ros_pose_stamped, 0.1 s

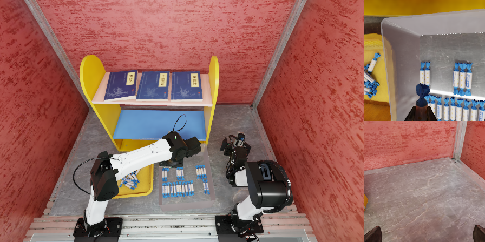R 372 -344 115, 95 -21 -23, -23 -97 -5, 93. L 241 3 147, 30 24 -92, 6 -97 -23, 11. Camera -118 -62 887, 63 0 -77, -1 -100 -1
right_pose: {position: {x: 0.3718, y: -0.3438, z: 0.1149}, orientation: {x: 0.777, y: -0.105, z: 0.619, w: 0.053}}
right_gripper: {position: 0.0932}
left_pose: {position: {x: 0.2412, y: 0.0026, z: 0.1471}, orientation: {x: -0.981, y: -0.012, z: -0.154, w: 0.121}}
left_gripper: {position: 0.0113}

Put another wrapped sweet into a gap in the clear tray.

right_pose: {position: {x: 0.3718, y: -0.3439, z: 0.1150}, orientation: {x: 0.776, y: -0.105, z: 0.619, w: 0.053}}
left_pose: {position: {x: 0.2422, y: 0.0007, z: 0.1089}, orientation: {x: -0.974, y: -0.007, z: -0.148, w: 0.171}}
left_gripper: {position: 0.0070}
